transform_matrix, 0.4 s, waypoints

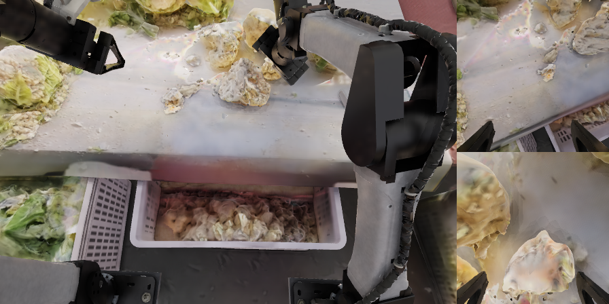R 552 -112 51, 49 5 -87, -56 -74 -36, 93. L 388 235 226, 46 -20 -87, -37 -93 2, 82. Camera 49 -5 570, 42 1 -91, 4 -100 0
right matrix: 0.666 -0.564 0.489 0.552 -0.667 -0.743 0.051 -0.112 0.335 -0.360 -0.871 0.051; gripper: 0.093
left matrix: 0.807 -0.373 0.458 0.388 -0.314 -0.928 -0.202 0.235 0.501 0.019 -0.866 0.226; gripper: 0.082

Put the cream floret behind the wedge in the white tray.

right matrix: 0.668 -0.567 0.482 0.554 -0.667 -0.743 0.051 -0.115 0.329 -0.355 -0.875 0.044
left matrix: 0.556 -0.758 0.340 0.493 -0.622 -0.651 -0.435 0.182 0.551 0.030 -0.834 0.138; gripper: 0.070
